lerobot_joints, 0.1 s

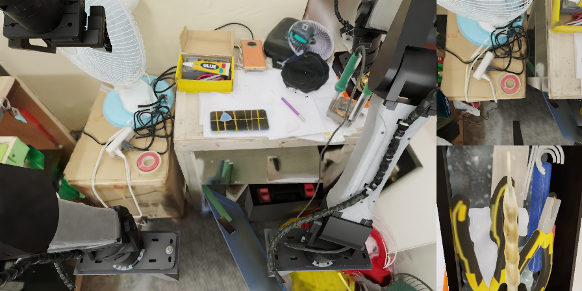R joints -18 123 97 -41 19 -33, 459 -411 66, 25 -43 -87, 12 -88 47, 9. L joints 12 77 98 -83 5 10, 279 241 293, 45 1 -89, 0 -100 -1, 93. Camera -86 8 550, 53 0 -85, -1 -100 -1
{"right_j1.pos": -18.5, "right_j2.pos": 123.2, "right_j3.pos": 97.2, "right_j4.pos": -41.1, "right_j5.pos": 19.0, "right_j6.pos": -33.2, "right_grip.pos": 9, "left_j1.pos": 11.7, "left_j2.pos": 77.4, "left_j3.pos": 97.5, "left_j4.pos": -83.4, "left_j5.pos": 5.0, "left_j6.pos": 10.4, "left_grip.pos": 100}

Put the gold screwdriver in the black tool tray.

{"right_j1.pos": -18.5, "right_j2.pos": 123.0, "right_j3.pos": 97.3, "right_j4.pos": -40.8, "right_j5.pos": 18.7, "right_j6.pos": -33.0, "right_grip.pos": 0, "left_j1.pos": 11.7, "left_j2.pos": 77.4, "left_j3.pos": 97.5, "left_j4.pos": -83.4, "left_j5.pos": 5.0, "left_j6.pos": 10.4, "left_grip.pos": 100}
